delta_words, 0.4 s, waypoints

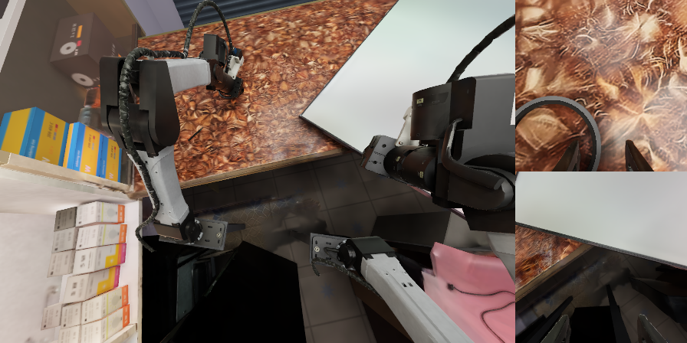R 249 359 141, 20 87 46, 91 0 -40, 56. L -112 533 513, 26 82 51, 90 0 -44, 38. Camera 559, -6 95 30, 100 6 0

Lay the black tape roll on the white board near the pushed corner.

R right 0 cw 1 open 1 L left 1 down 23 away 1 tipaway 0 close 1
